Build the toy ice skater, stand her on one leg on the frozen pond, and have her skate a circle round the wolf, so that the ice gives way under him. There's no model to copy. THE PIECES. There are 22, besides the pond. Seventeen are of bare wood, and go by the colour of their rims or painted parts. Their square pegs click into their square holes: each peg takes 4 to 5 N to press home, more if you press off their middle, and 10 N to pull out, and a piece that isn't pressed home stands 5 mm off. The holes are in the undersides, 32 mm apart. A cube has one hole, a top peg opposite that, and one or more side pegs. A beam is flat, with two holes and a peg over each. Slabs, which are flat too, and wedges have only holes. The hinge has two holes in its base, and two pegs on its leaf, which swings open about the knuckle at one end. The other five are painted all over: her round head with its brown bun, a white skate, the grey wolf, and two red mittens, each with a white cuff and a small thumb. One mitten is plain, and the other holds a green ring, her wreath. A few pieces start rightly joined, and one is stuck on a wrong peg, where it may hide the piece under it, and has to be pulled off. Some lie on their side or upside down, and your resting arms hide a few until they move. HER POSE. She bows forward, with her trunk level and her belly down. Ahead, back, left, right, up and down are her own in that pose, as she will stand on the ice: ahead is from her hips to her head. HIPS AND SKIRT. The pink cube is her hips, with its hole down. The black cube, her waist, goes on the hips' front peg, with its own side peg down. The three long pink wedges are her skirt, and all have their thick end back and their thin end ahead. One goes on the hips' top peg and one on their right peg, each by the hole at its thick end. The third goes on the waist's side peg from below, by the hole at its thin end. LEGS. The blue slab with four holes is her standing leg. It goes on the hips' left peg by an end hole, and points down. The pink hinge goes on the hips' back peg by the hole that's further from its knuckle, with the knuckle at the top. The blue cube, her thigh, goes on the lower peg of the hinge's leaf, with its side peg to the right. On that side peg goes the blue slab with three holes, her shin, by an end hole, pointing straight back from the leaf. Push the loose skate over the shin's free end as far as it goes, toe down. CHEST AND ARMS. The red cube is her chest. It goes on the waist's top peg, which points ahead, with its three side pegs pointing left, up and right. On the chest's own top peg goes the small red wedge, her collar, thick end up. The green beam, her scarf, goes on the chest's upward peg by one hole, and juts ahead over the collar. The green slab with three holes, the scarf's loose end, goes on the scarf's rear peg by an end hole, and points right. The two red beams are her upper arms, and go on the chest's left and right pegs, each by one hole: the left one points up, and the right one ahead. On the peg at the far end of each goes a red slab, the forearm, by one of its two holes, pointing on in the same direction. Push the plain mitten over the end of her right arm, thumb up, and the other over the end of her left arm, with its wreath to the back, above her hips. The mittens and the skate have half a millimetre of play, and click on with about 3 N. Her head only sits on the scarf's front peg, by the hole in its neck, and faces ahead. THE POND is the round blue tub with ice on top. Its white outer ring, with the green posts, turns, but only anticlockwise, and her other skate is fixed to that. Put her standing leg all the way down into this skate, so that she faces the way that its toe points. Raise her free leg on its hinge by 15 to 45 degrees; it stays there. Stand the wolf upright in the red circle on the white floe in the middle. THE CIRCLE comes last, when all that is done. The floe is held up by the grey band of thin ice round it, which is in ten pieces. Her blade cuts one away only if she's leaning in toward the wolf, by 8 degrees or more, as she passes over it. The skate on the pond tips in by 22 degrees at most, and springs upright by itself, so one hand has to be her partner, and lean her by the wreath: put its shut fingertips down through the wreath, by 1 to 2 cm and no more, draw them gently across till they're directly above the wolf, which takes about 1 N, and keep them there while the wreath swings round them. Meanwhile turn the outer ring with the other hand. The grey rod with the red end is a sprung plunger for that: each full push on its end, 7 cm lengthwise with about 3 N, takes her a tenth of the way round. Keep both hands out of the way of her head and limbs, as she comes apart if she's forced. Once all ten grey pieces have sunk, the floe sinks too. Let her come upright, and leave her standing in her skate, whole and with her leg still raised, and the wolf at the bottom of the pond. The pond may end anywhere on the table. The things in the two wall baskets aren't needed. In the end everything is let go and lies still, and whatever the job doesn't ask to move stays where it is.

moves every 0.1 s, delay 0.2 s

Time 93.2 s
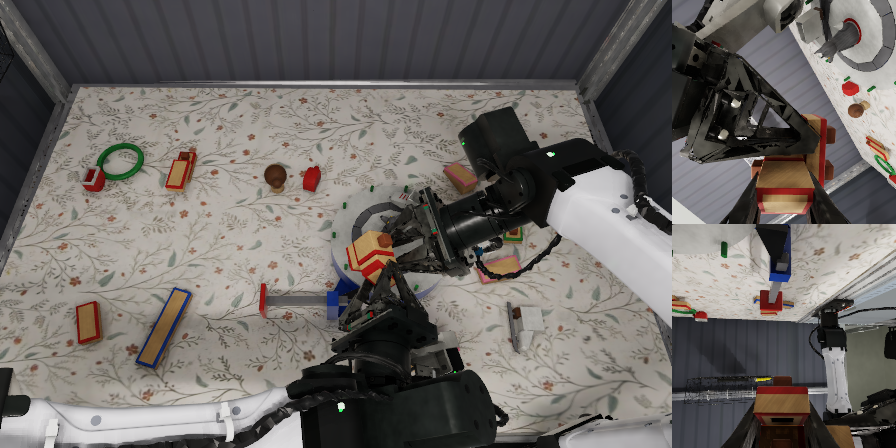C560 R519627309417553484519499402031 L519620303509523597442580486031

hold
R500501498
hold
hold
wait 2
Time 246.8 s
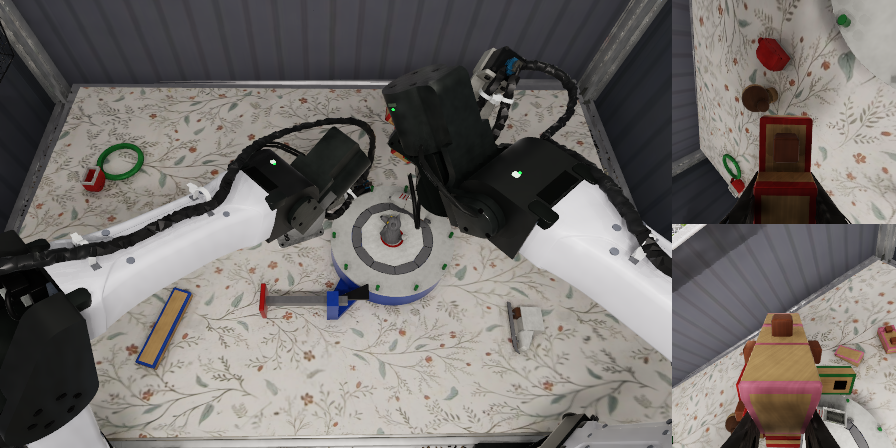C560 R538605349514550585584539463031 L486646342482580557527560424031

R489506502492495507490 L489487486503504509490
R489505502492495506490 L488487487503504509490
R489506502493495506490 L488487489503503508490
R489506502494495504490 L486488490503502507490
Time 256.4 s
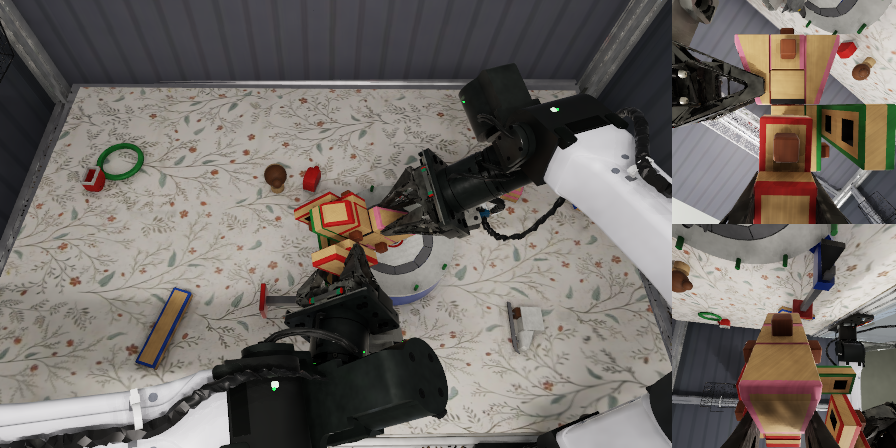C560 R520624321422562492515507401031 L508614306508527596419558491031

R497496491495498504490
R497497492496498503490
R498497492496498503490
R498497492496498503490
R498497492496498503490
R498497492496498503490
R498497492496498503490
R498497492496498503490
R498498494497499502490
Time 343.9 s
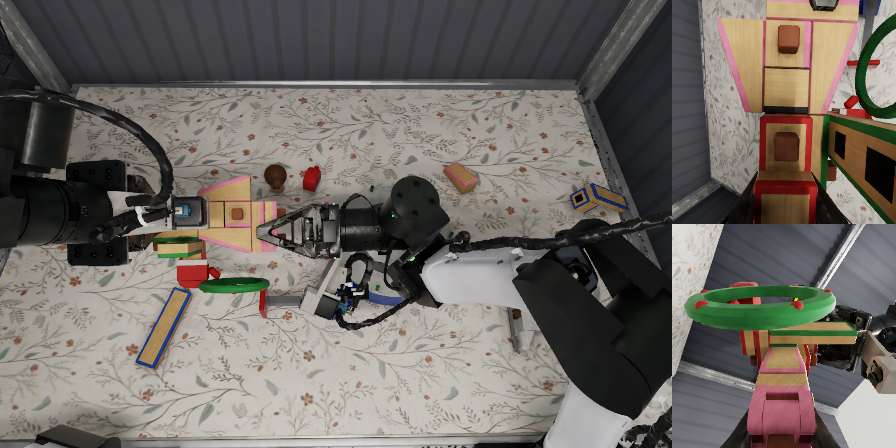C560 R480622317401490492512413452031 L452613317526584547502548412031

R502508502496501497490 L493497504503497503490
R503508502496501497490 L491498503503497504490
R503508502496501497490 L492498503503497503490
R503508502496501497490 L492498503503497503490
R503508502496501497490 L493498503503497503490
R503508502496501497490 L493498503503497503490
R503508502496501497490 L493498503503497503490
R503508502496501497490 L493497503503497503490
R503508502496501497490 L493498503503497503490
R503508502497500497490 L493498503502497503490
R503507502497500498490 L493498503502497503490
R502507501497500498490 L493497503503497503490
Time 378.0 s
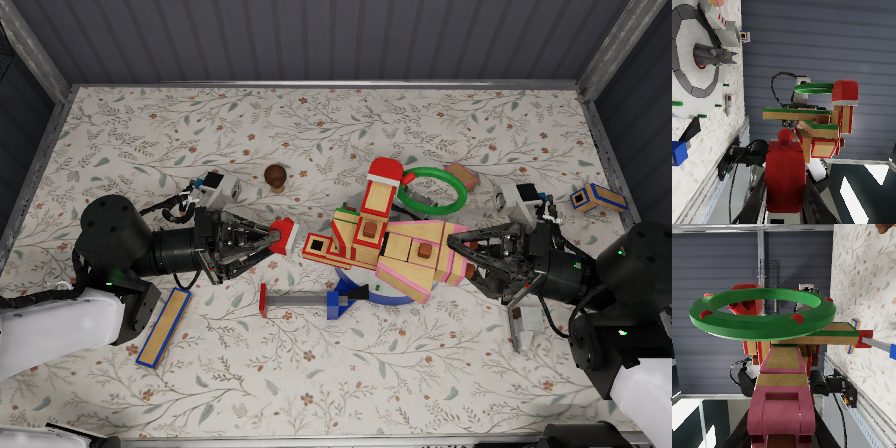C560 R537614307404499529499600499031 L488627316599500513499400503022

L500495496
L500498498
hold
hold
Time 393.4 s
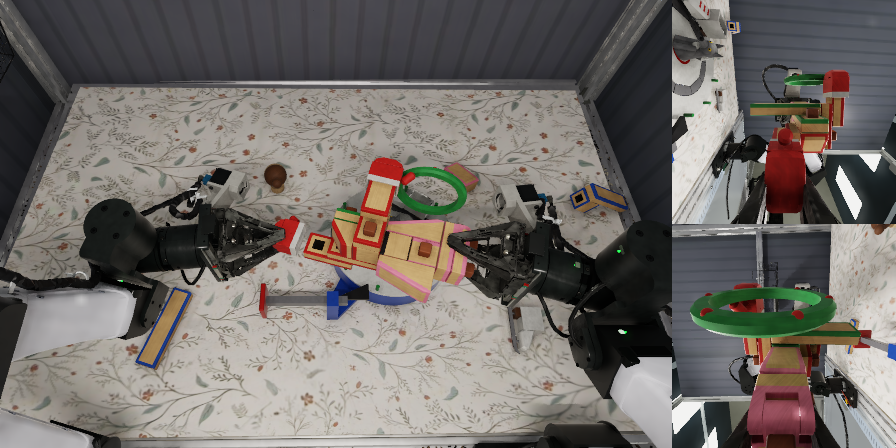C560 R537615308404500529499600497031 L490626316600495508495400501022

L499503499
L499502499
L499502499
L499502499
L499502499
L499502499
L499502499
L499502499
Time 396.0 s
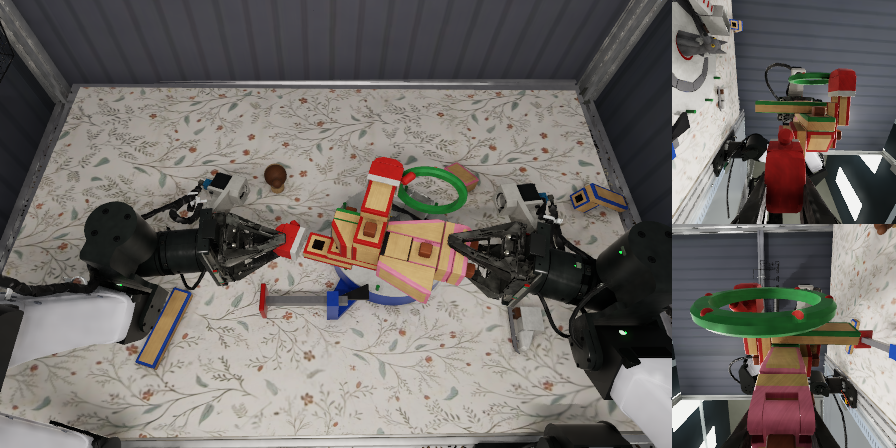C560 R537615308404500529499600499031 L490627315600496508496400502022

L502499500
L502499500
L502499500
L502499500
L502499500
L501499500
L501499500
hold
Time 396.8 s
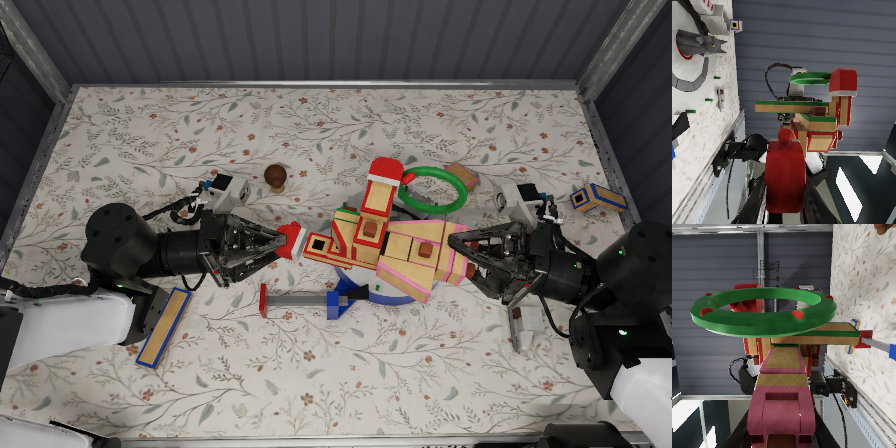C560 R537615308404500529499600499031 L490627315600496508496400502022

L501498500
L501498500
hold
hold
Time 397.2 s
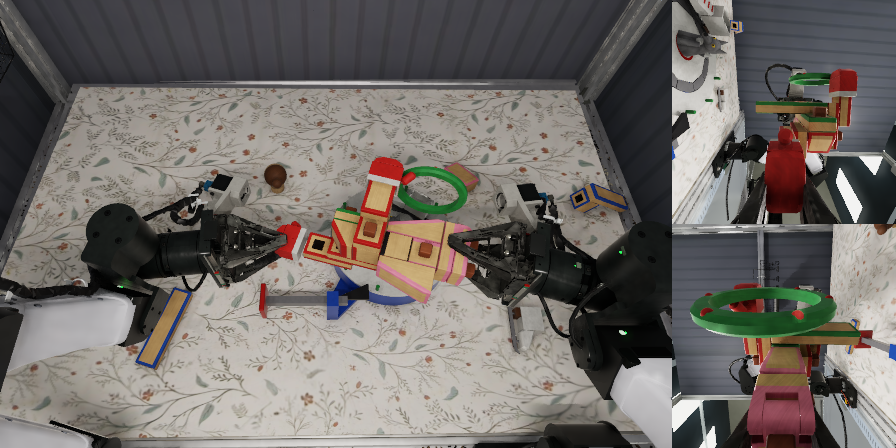C560 R537615308404500529499600499031 L490627315600496509496400502022

hold
L501499500
L502499500
hold
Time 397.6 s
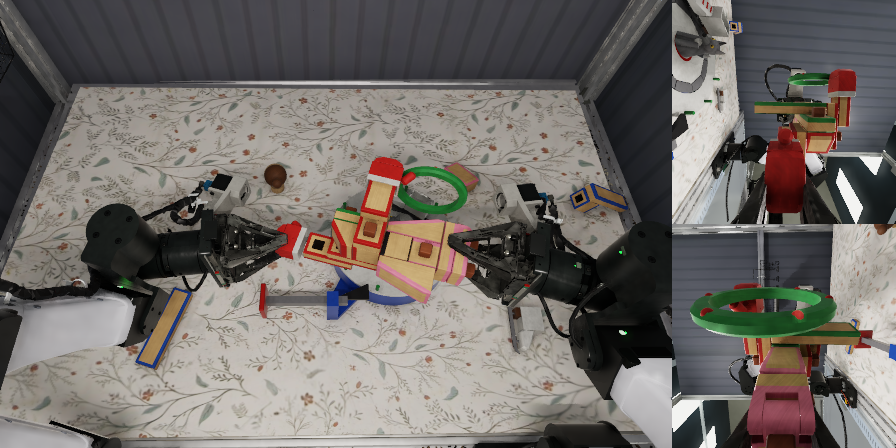C560 R537615308404500529499600499031 L491626315599496509496400502022

hold
hold
hold
L501499500
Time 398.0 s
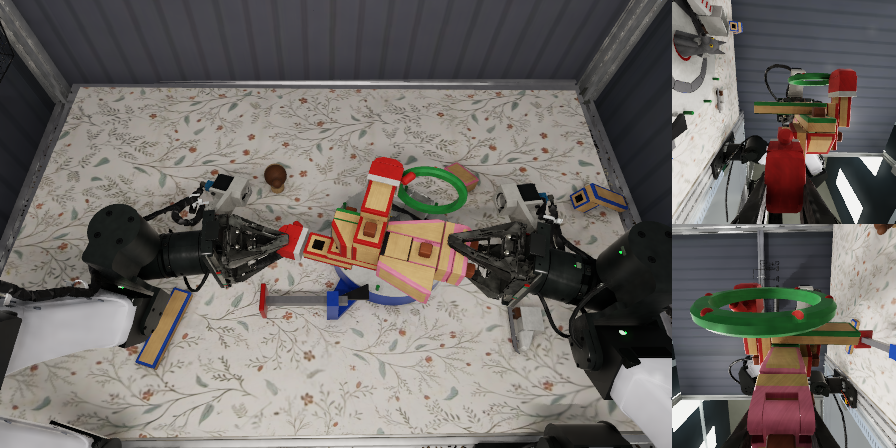C560 R537615308404500529499600499031 L491626315599496509496400502022

L503499499
L505499498
L506499497
L505499497501501501490
L504500496
L504501496
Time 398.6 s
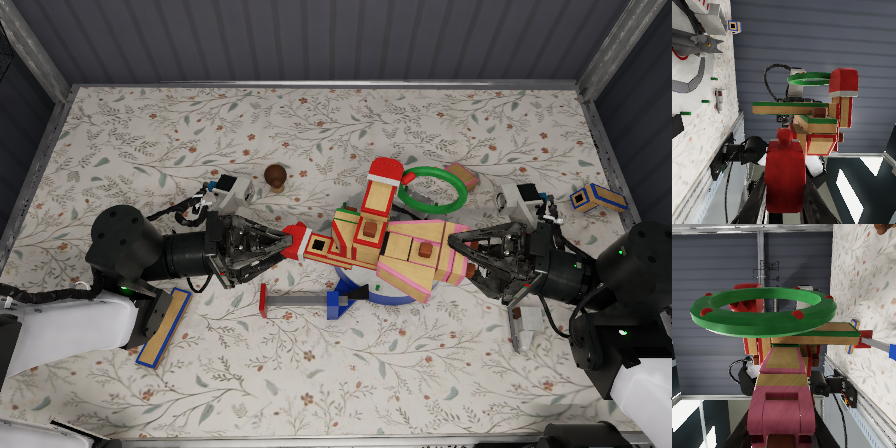C560 R537615308404500529499600499031 L492626314599496510496400501022

L504501497
L504501499
L503500500500500500490
L503500501
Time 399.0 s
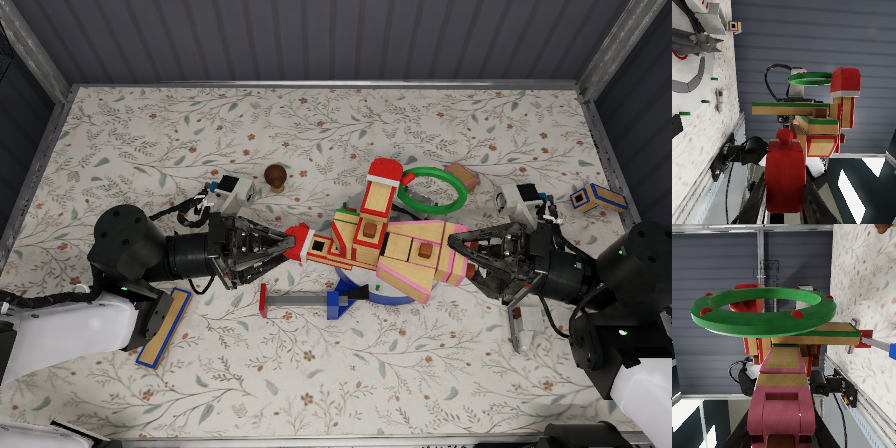C560 R537615307404500529499600499031 L493626314599496510496400501022

L502500501
hold
hold
hold
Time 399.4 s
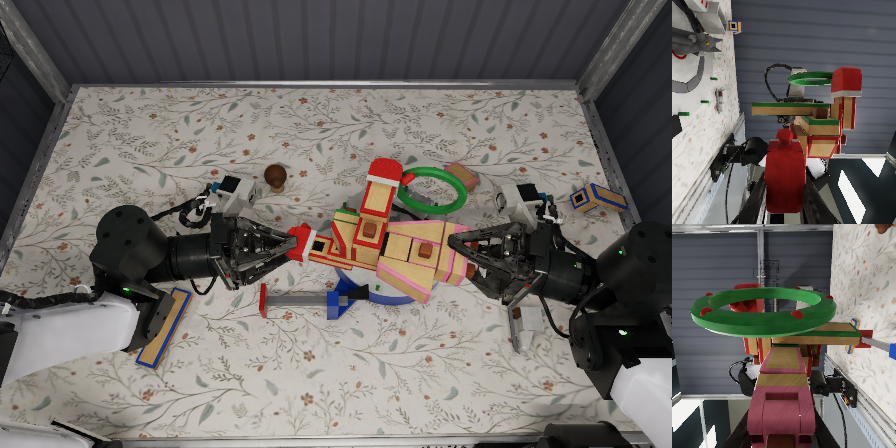C560 R537615307404500529499600499031 L494626314599496510496400501022

R500500501 L503500499499501500490
R500500502500501500490 L506500497498502499490
R500500502 L506500495498503499490
R500500502 L506500493498504498490
R499500502 L506500491499506498490
R499500502 L507501489499507497490
R499499502 L505501490499506498490
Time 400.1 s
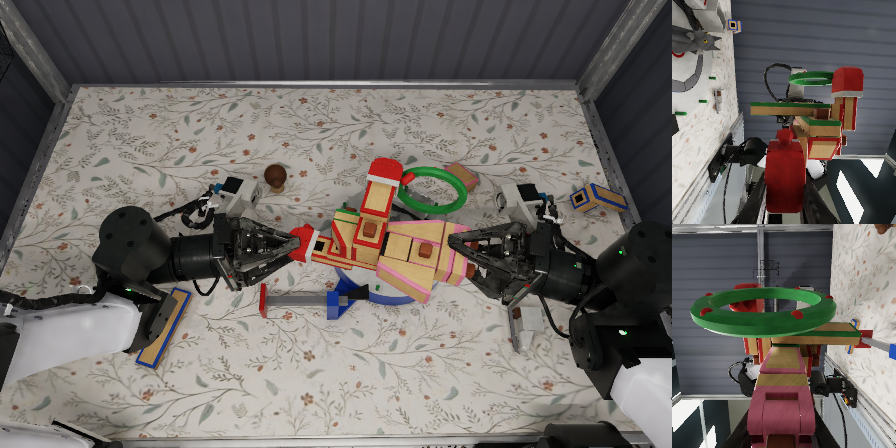C560 R537615308404500529499600499031 L495626313599496510495400502022

R500500503 L503501491500505498490
R500500502 L505500491500505499490
R500500503 L507500490500505499490
R500500503 L509500490500505499490
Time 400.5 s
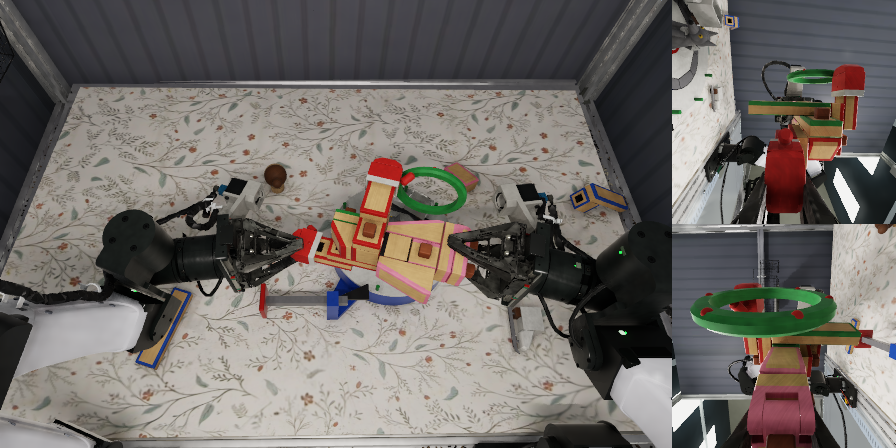C560 R537614307404500529499600499031 L496626313599494509494400503022

R500500503 L511500489500505499490
R500500503 L510500489500505500490
R500500503 L509500490500505500490
R500500502 L506501493500504500490
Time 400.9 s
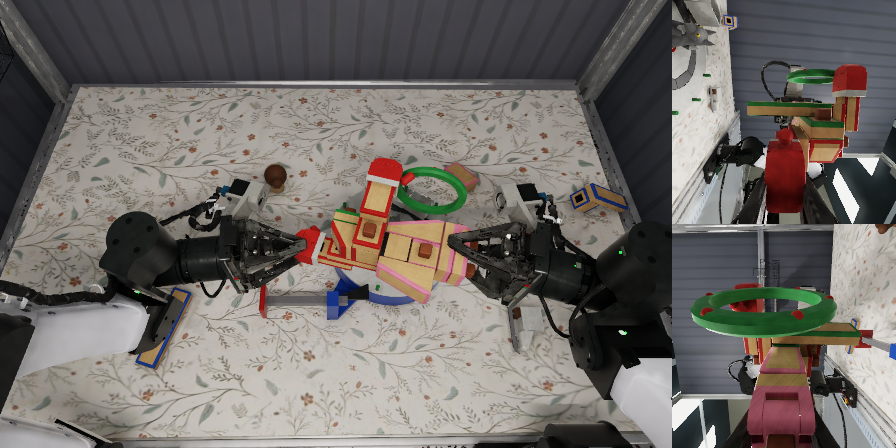C560 R537614307404499529499600499031 L497626312599494509494400503022

L504500495501503501490
L503500497501502502490
R501500501 L502500499501501502490
L500499501501500502490
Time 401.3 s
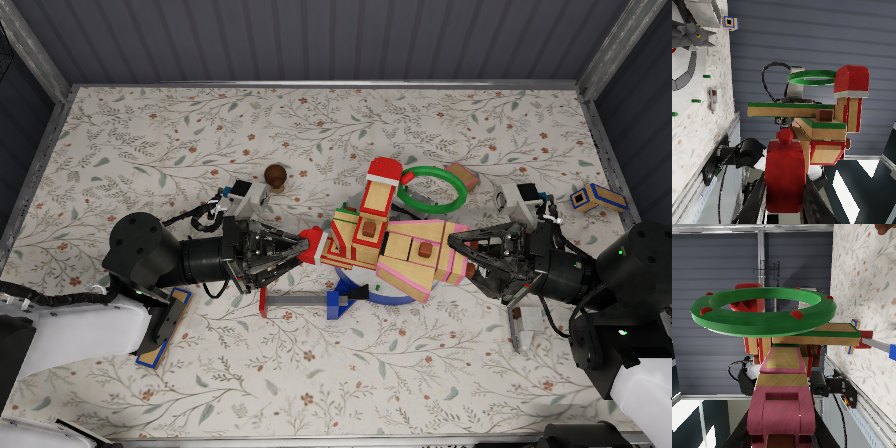C560 R537614308404499529499600499031 L498626313599495510494400503022

hold
hold
hold
hold
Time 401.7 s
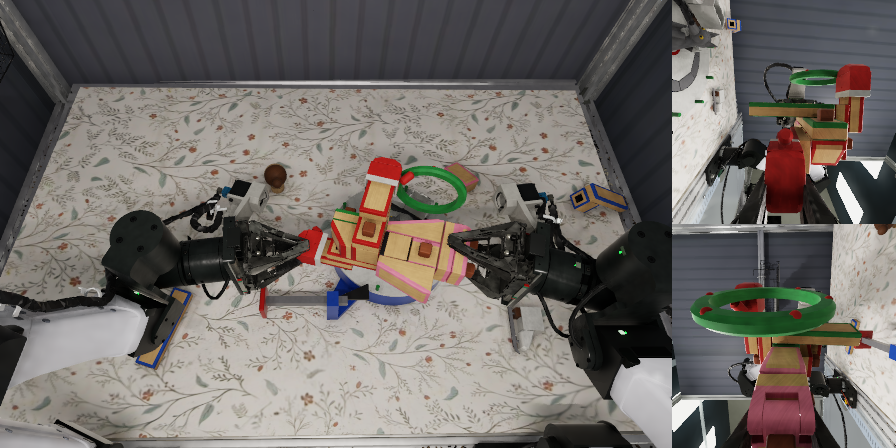C560 R537615308404499529499600499031 L497626313599496511496400503022

hold
hold
hold
hold
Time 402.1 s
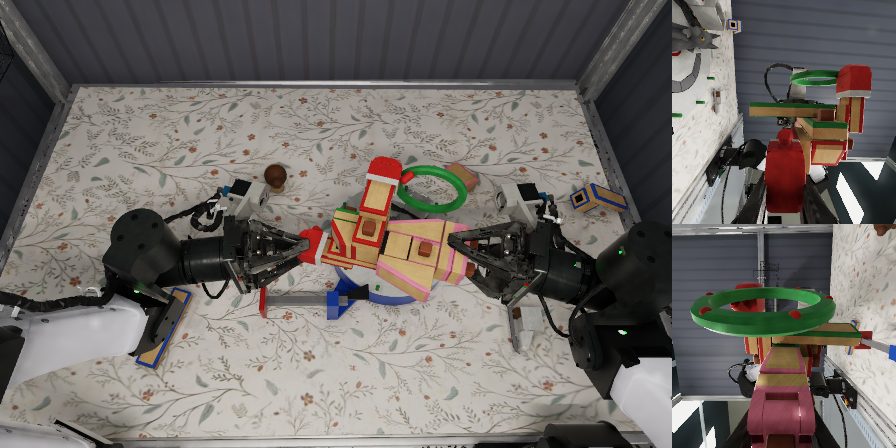C560 R537615308404500530499600499031 L498626313599497511496400503022

hold
hold
R500501500 L499497501501500500490
R501502501499501500490 L498495502502499499490
R501502501 L499495502502499499517
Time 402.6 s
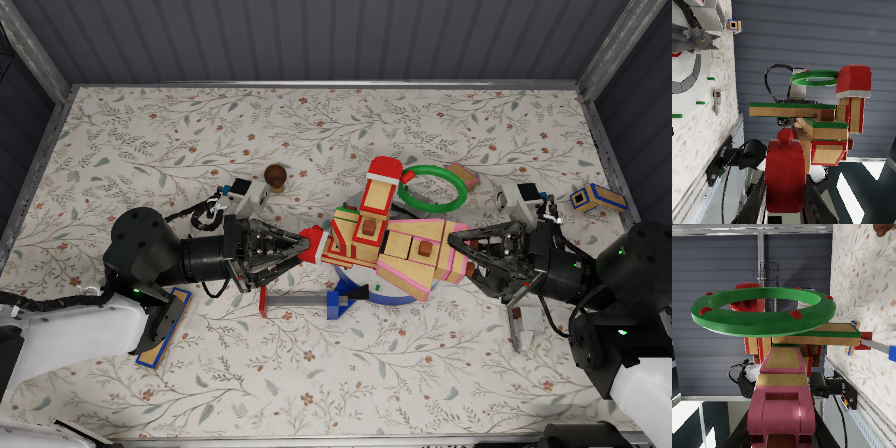C560 R537615308405500530499600499031 L498626313599497511496400503022

R501502501 L499495501502500499517
R501502500 L500495500502500499515
R501502500 L500495501
R501502500 L499495502
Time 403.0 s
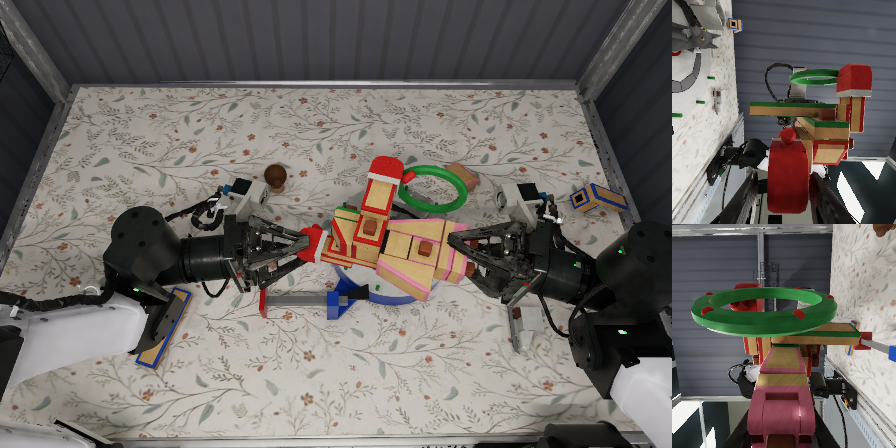C560 R537615308405500530499600499031 L498626313599497510497400503038

R501502500 L499495502
R501502500 L490495502
R501502500 L481495502
R501502500 L473496501
R500502500 L470497496
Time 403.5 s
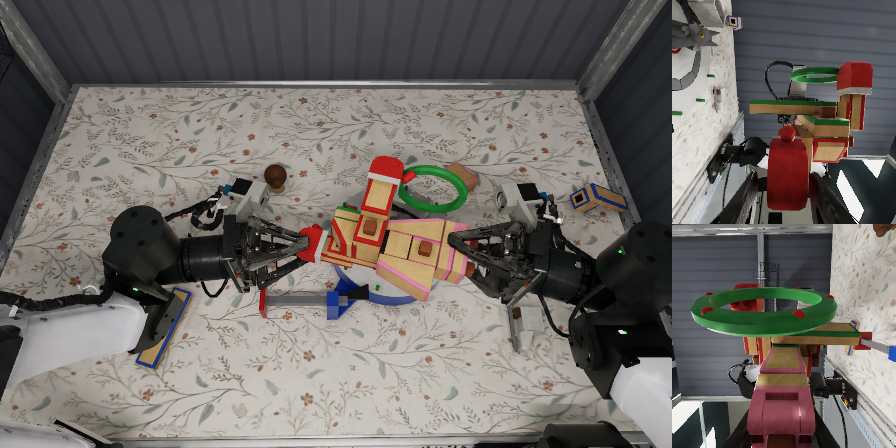C560 R537615308405500530499600499031 L496626314599497510497400502038

R500502500 L470501493500499499530
R500502499 L470503491499499499530
R500502499 L477507505500494501516
R500502499 L483510518500489503500
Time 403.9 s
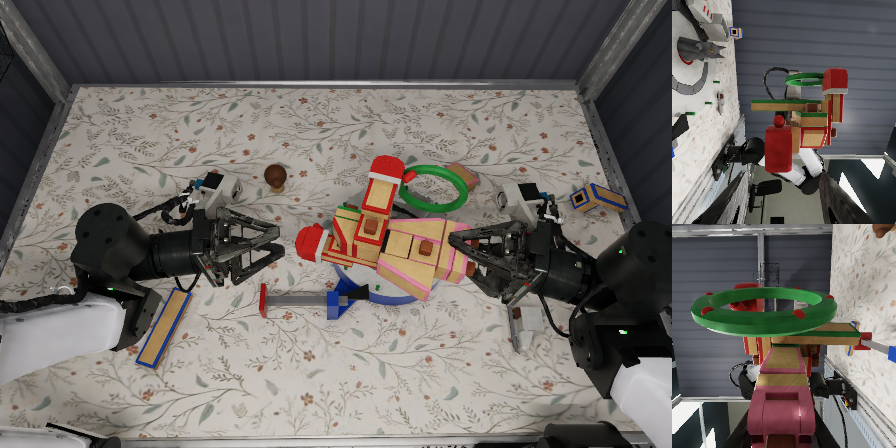C560 R537615308405500530499600499031 L486625315599496512496400501068

R500502499 L490516530500485507500
R500502499 L491521540500481511500
R500502499 L493518538501482510500
R494498507499504499490 L490525538501481514500
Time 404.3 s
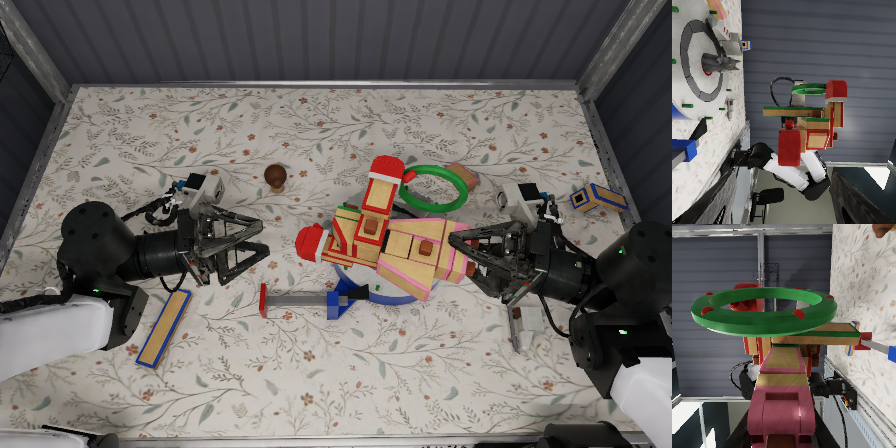C560 R537615308405500530499600499031 L483629320598501520501400501068

R488493515498507498490 L488531537500480517500
R480487524497514495490 L486536536500481522500
R474479530498518491490 L484540533500482525500
R475479530499522487490 L482543526499485528500
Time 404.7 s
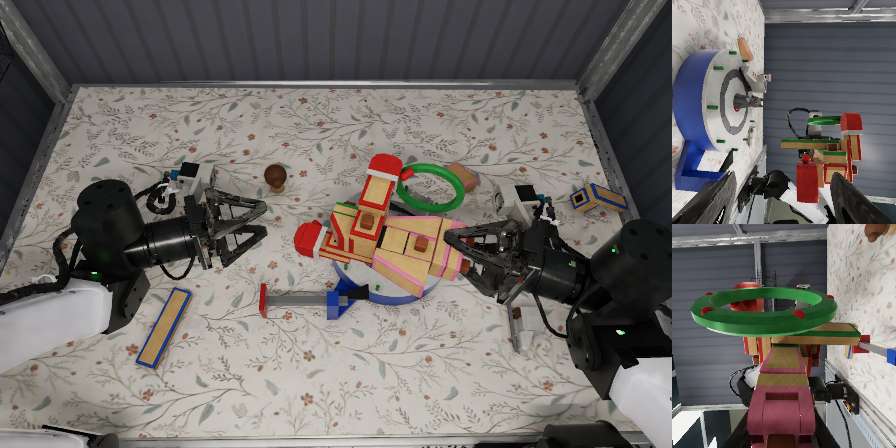C560 R535615310406503534500600493031 L481635330592514536515401500068

R479483528500524484490 L480545520498487530500
R487489522500525480490 L479545513497490531500
R492491516502524478490 L478544507496493531500
R497491511504522477490 L476543502495496532500
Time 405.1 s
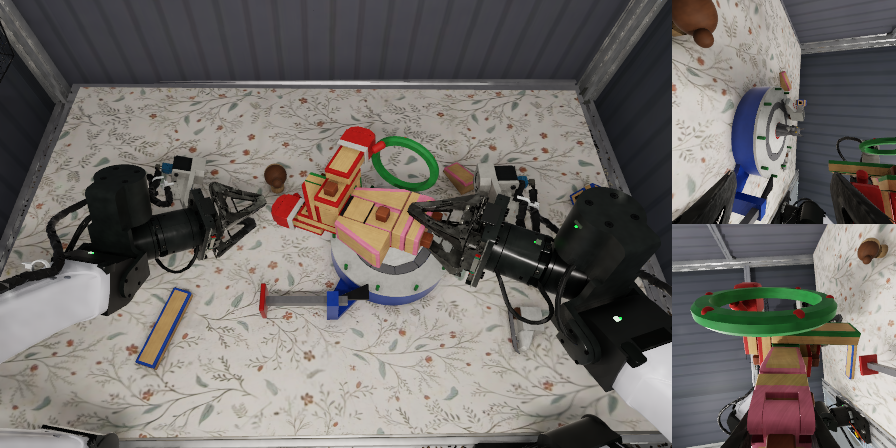C560 R525611316414517549513598488031 L476644337581536546539408503068

R500490508507520476490 L475541498495498532500
R502491507509519476490 L474538493494500532500
R502492508510517476490 L474538489493502532500
R499495510512516476490 L472535485492504531500
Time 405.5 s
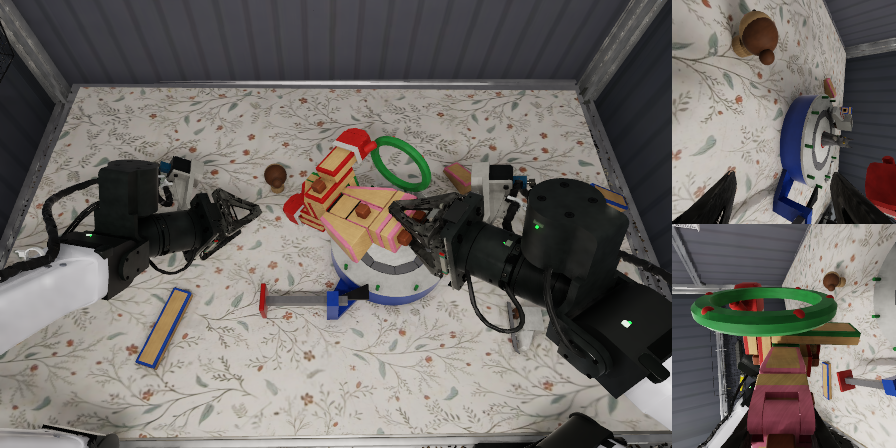C560 R522611316430537561535592483031 L470653337567558546563423505068

R496497512513515476490 L472532483492506531500
R494496512516514477490 L470529480491508530500
R493492512517513478490 L470527478490509530500
R493486510519512479490 L470525475489510529500
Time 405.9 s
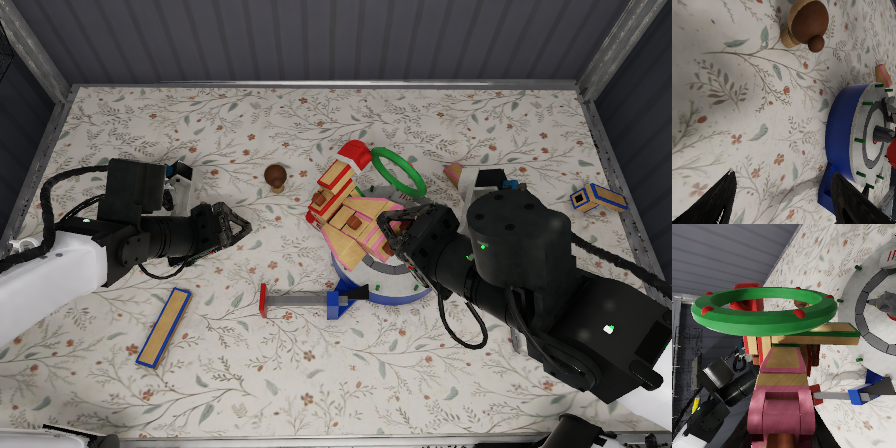C560 R520617316449551569558580483031 L464659334552576539582443503068

R492482509521512480490 L469523473488511529500
R492478505522511481490 L469520470486513528500
R493478503523511481490 L468517469486514528500
R493475500523511481490 L468513468485515527500
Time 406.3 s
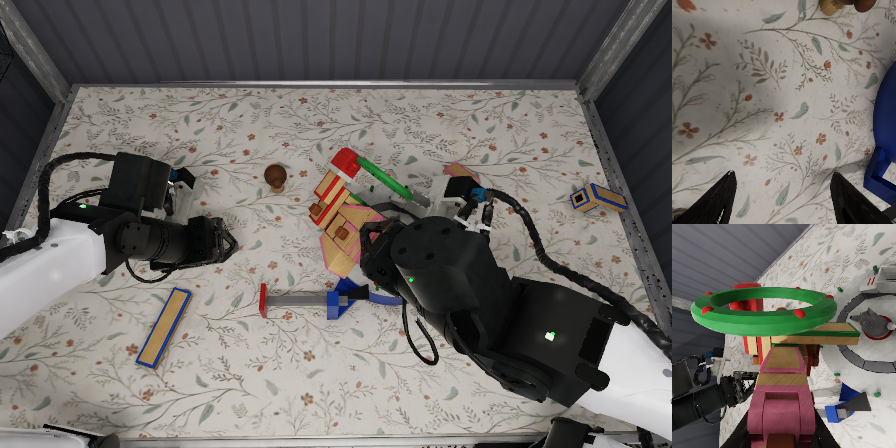C560 R516620315465553578575565489031 L457662328535589528593464496068

R495474499523511483490 L469512467485514525500
R498474501519510488490 L474510473487511520500
R501474500518510490490 L477509475488510517500
R502475500516510492490 L479507478489508515500
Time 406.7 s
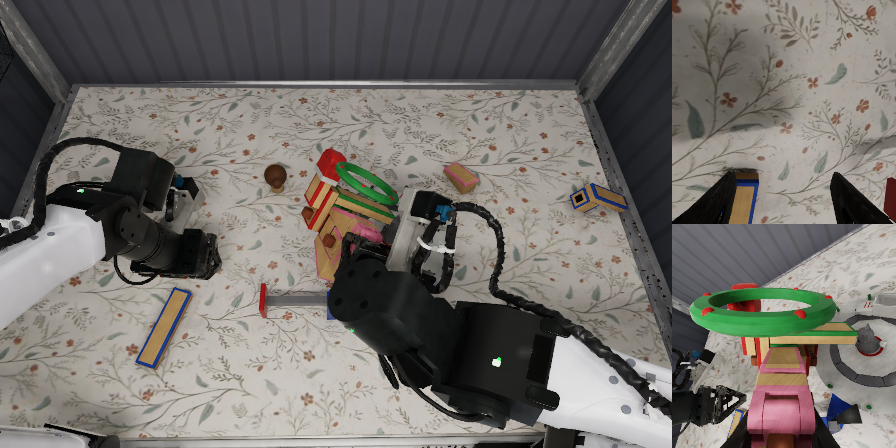C560 R511620312477546586586550497031 L450663321520597516597483484068

R500476498515508492490 L481506480490507514500
R500478498514508493490 L483506483490506513500
R502480500512507494490 L485506485491505511500
R502480499512507495490 L486505486492504510500
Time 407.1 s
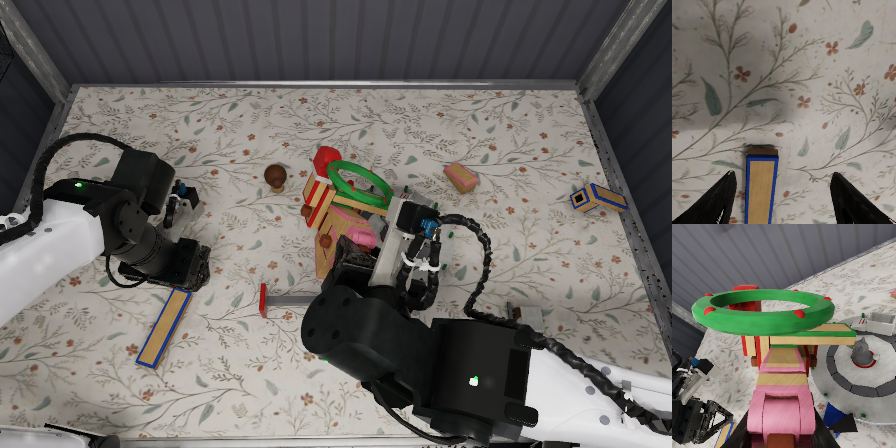C560 R510617310483539590590543499031 L447663317512599509597491476068

R501480498511507495490 L486505486492504510500
R500480497512506496490 L486504486492504510500
R500481498511506496490 L487504488493503509500
R502483500509506497490 L489505489494502508500
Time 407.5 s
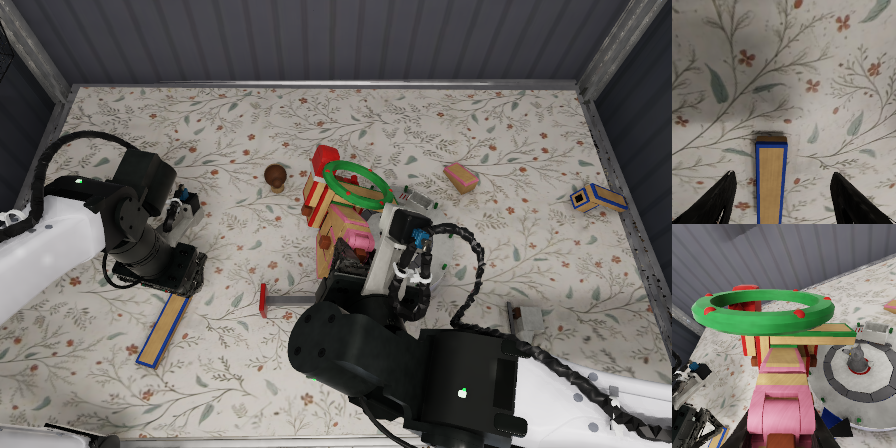C560 R509616309486535593592539500031 L444662315507600505596495471068

R503484502508506499490 L491506491494501506500
R502485502507506500490 L492506492495500506500
R502485502507505500490 L493506493495499505500
R502485502507505500490 L493506494496499505500
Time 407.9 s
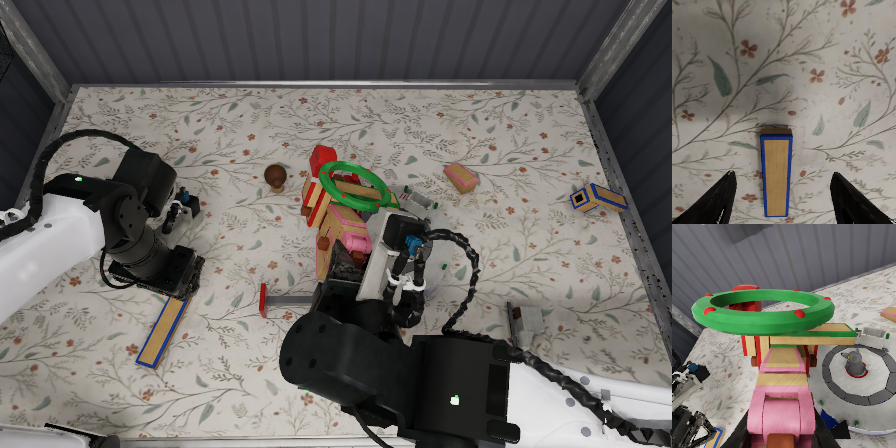C560 R510616309487533593593536500031 L444662314505600503595496469068

R502485502506505500490 L493506494496499505500
R502485501506505501490 L493506494496499505500
R502485501506505501490 L493506494496499505500
R502485501506505501490 L493506494496498505500
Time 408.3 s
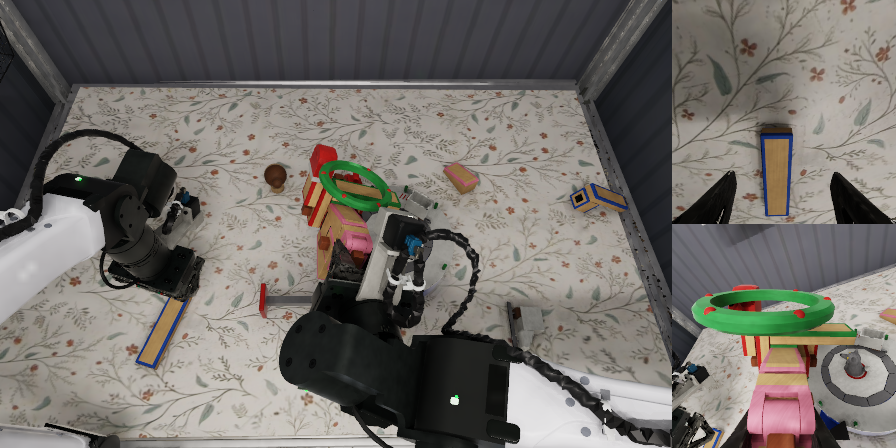C560 R510615309487533593593536500031 L443662314505600503595497468068

R502485502506505501490 L494505494496498504500
R502485502506505501490 L496504495497498503500
R502487502506505501490 L497503496498499502500
R502489501505505500490 L497502497498499502500
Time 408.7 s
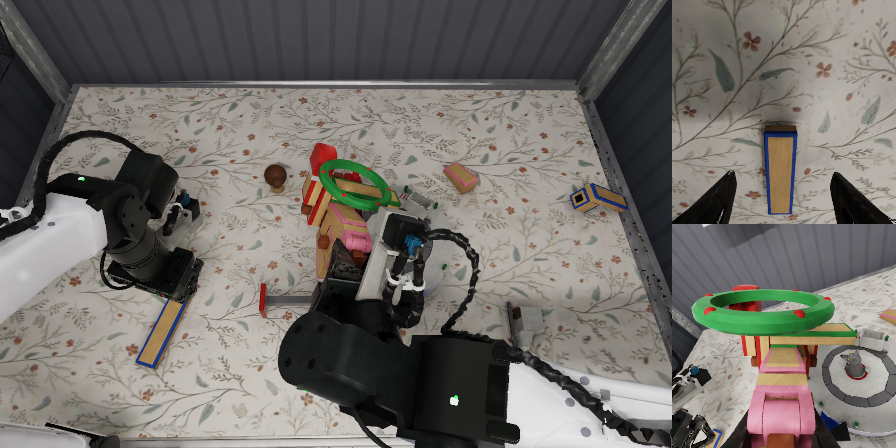C560 R509614309488532594593536500031 L442663313502600502595499468068

R502490501505504500490 L497502497498499502500
R502490501505504500490 L497502497498498502500
R503491501505504501490 L498502497498498501500
R503491501505504501490 L498502497
